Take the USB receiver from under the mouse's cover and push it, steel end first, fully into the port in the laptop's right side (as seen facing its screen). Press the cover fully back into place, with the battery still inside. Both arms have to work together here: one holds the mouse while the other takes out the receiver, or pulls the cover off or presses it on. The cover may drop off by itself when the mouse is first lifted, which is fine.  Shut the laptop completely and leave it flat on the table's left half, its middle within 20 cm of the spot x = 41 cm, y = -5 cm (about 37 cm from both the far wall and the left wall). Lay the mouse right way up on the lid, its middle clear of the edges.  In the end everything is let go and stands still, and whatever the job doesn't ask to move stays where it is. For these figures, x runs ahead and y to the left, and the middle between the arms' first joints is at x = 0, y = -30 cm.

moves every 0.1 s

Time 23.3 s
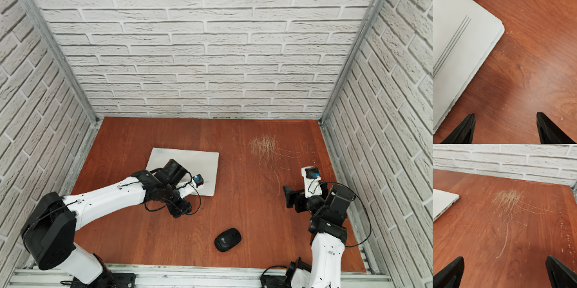C551 R566687357478542588597500524088 L470707350530593520549502413067

L527491471496497498508
L529492471496497499508
L535493465495497500505
L528495470495498500500
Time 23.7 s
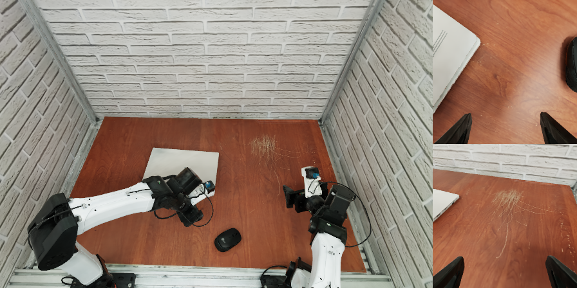C551 R566687357478542588597500524088 L480705343530593520549503413075

L525497470494497500508
L525496469494496501508
L532496465494497501500
L526496469494498501500
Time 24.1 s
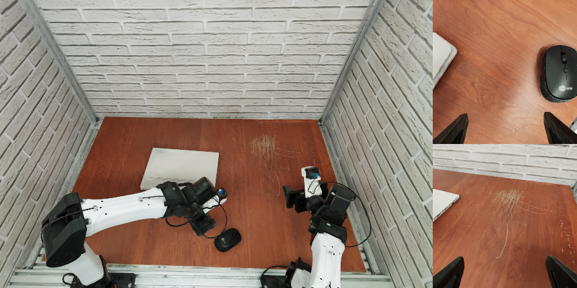C551 R566687357478542588597500524088 L489705336528594518550502414082

L521497471494498501505
L516498473495497501505
L518498473495498501500
L517499472495499501500
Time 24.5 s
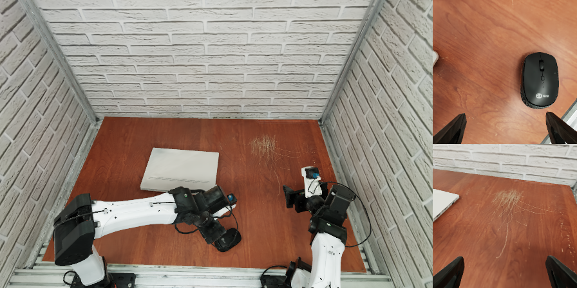C551 R566687357478542588597500524088 L495705330526595518552502414087

L513498477495499501500
L509499480496498501500
L507499481496499500500
L507500481496500500500
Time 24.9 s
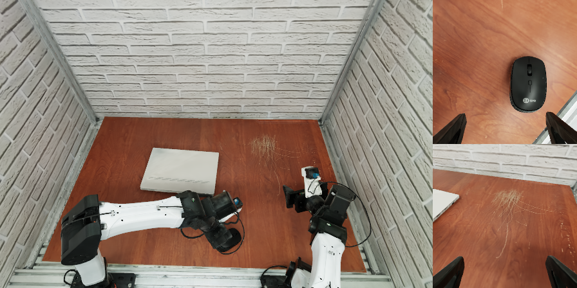C551 R566687357478542588597500524088 L499706327525595518553502415087

L507500482496500500500
L508500483496500500500
L508500483496500500500
L506500484496501500500
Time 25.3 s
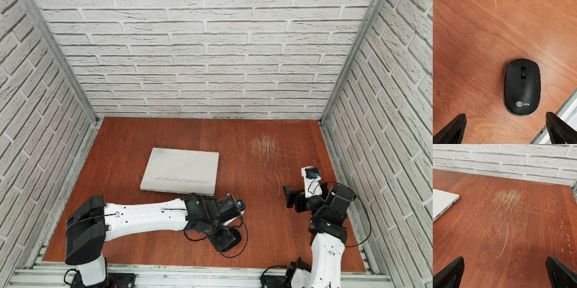C551 R566687357478542588597500524088 L501706326524595518553502415087

L503499485496501499500
L501498486496501499500
L501497487496501499500
L501497487496501499500
L501497487496501499500
L501497487496501499500
L501497487496501499500
L501497487496501499500
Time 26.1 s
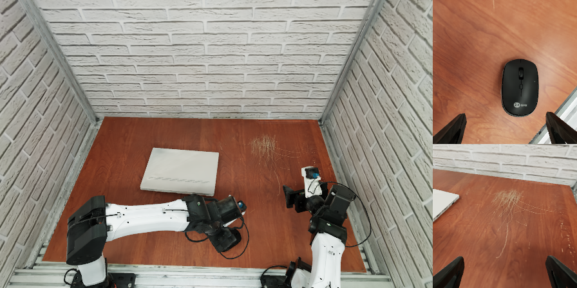C551 R566687357478542588597500524088 L501707325524595517553502415087

L500497488497501499500
L500497491
L499497494
L499497497
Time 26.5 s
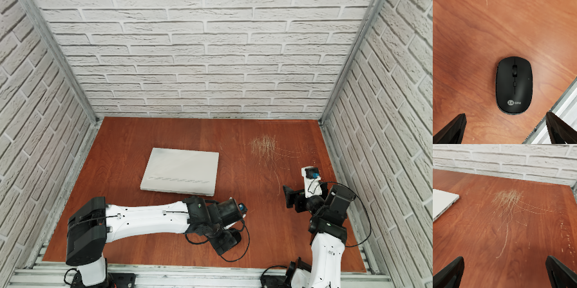C551 R566687357478542588597500524088 L502707323524596516553500415087

L498497497
L498497497
L498497497
L499497497
L498497497
L498497497
L498497498
L498497498
L498497498
L498497498
L498497498
L498497498
L498497498
L498499499
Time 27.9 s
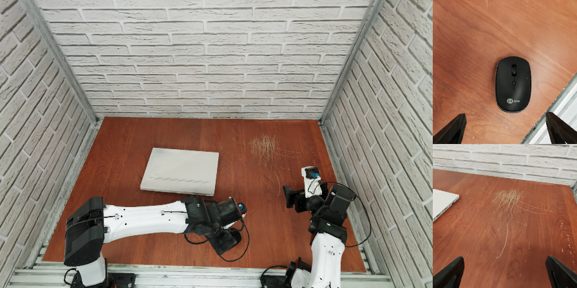C551 R566687357478542588597500524088 L502706323525595515553500415087

L499501499
L499503499
L499503499
L503512496499502501500
L508521493499503501500
L511531495500503501500
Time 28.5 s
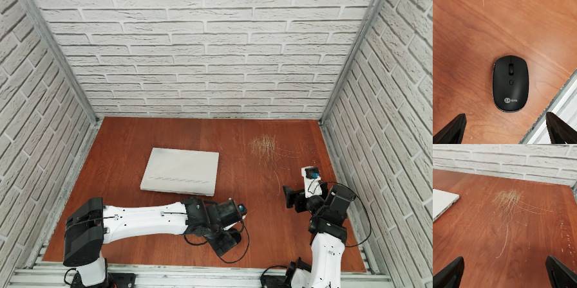C551 R566687357478542588597500524088 L502707321526595515552499414087

L512536498
L510535501
L509530503
L510525504
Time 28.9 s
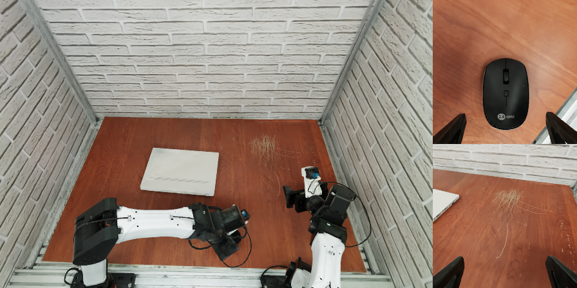C551 R566687357478542588597500524088 L505714321526596514551499414087

L509524504
L506524503
L504522503
L503521503499501502492
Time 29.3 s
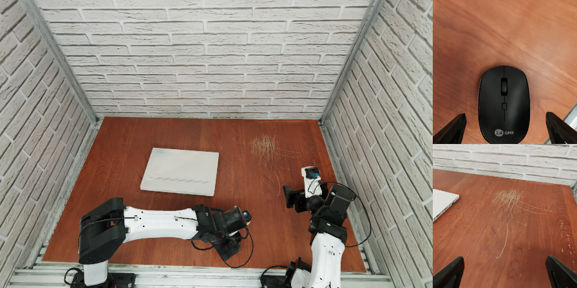C551 R566687357478542588597500524088 L506717321526595515551499414086

L503521503499501502492
L503522503
L502521504
L502517504
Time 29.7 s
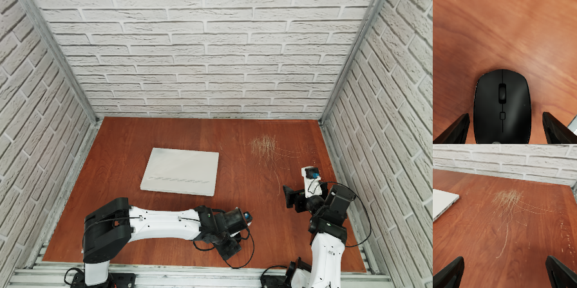C551 R566687357478542588597500524088 L507720321526595514551499414080

L501515504
L500514503
L500514503
L499514503
L499514503
L499514503
L499514503
L499514503
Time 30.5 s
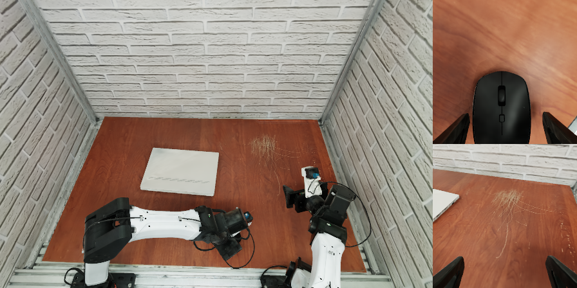C551 R566687357478542588597500524088 L508720322527595514551499414080

L499514503
L499512502
L499506501
L500501502
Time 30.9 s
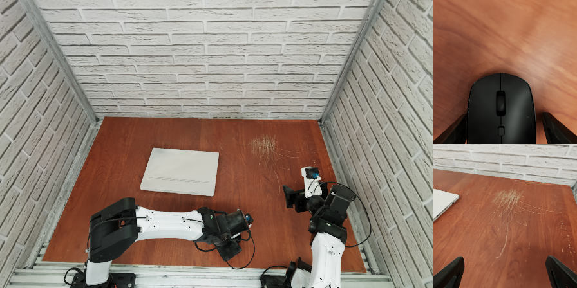C551 R566687357478542588597500524088 L508723321525596513550499413080

hold
hold
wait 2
L499500501500499500492
L499500501500499500492
